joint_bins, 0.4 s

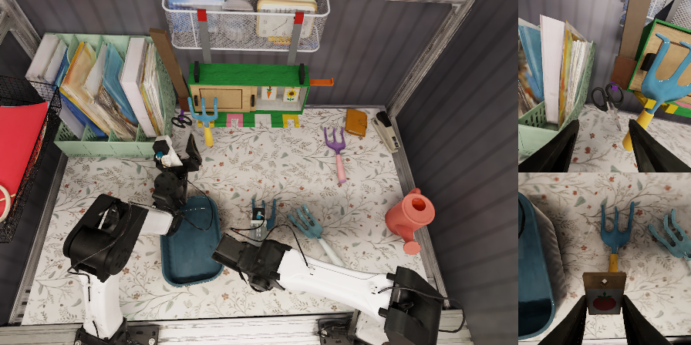R joints 63 94 64 -50 23 64, 200 -43 102, 42 -1 -91, -4 -100 -1, 43. L joints -21 122 50 77 -22 -11, 509 170 155, 100 1 7, 0 -97 25, 69. Camera 12 -1 908, 46 -7 -89, -4 -100 5

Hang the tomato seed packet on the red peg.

109 116 116 169 147 85 0 128 128 128 128 128 128 188
